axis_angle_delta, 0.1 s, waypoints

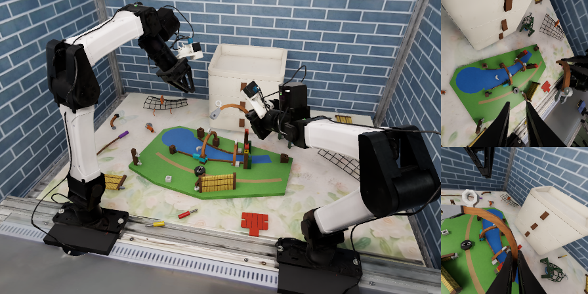R 296 -90 228, 67 67 -33, 75 -57 35, 8. L 332 106 276, 13 -52 -84, -57 -73 37, 26. Camera -467 -153 704, 77 15 -62, 20 -98 0

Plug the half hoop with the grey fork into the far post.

right position: 0.0 -0.1 0.0; rotation: 0.46 -0.48 -0.75 0.4; gripper: 0.0
left position: -0.9 -5.3 1.7; rotation: -0.79 0.24 -0.56 8.4; gripper: 2.6
